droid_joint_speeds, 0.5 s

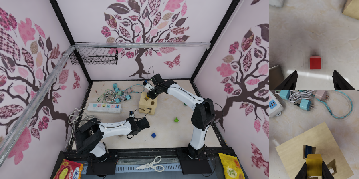R joints 31 109 97 -50 -8 -14, 392 -38 183, 33 37 -87, 74 -68 -1, 25. L joints -63 85 46 -39 -27 -67, 190 100 65, 49 7 -87, 12 -99 -1, 61. Camera -139 85 884, 65 -1 -76, -2 -100 -1

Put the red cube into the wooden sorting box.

[0.04, 0.06, 0.03, 0.03, 0.01, 0.01, 1.00, 0.00, 0.00, 0.00, 0.00, 0.00, 0.00, 0.35]
